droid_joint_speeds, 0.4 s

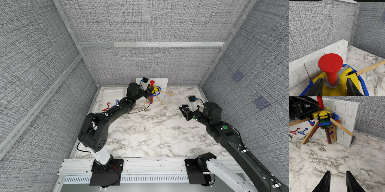R joints 13 51 43 -18 -17 -6, 296 -182 256, 77 48 -41, 52 -85 -2, 27. L joints -26 102 70 23 20 2, 462 16 278, 69 -71 -13, -72 -70 2, 41. Camera -57 67 796, 64 0 -77, 0 -100 0

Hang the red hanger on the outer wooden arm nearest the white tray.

[-0.50, -0.21, 0.38, -0.70, 0.08, -0.10, 0.72, 0.50, -0.36, 0.24, -0.87, 0.46, 0.17, 0.55]
